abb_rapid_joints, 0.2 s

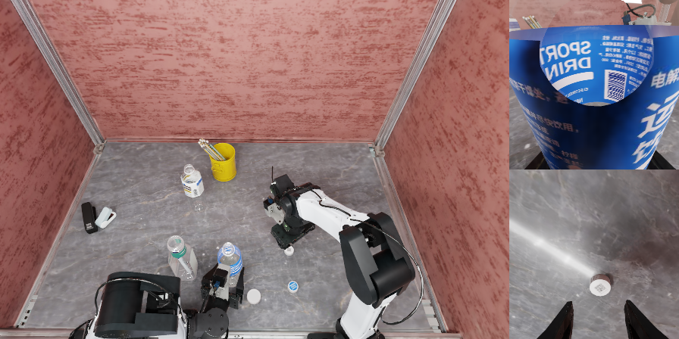R joints 25 99 65 -53 -3 -11, 279 -167 62, 3 4 -100, 60 -80 -2, 46. L joints -84 119 25 78 -69 -16, 185 0 73, 96 -26 -11, -26 -97 -1, 62. Camera -121 -62 886, 63 0 -77, 1 -100 1
T_ROB_R: MoveAbsJ [25.2,99.5,65.2,-53.1,-2.8,-11.4], vmax, fine, tool0;
T_ROB_R: g_MoveTo 46.1;
T_ROB_L: MoveAbsJ [-83.7,118.8,24.8,77.8,-68.9,-15.6], vmax, fine, tool0;
T_ROB_L: g_MoveTo 62.1;

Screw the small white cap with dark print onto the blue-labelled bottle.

T_ROB_R: MoveAbsJ [25.2,100.5,65.2,-55.2,-1.7,-11.5], vmax, fine, tool0;
T_ROB_R: g_MoveTo 46.6;
T_ROB_L: g_MoveTo 21.1;
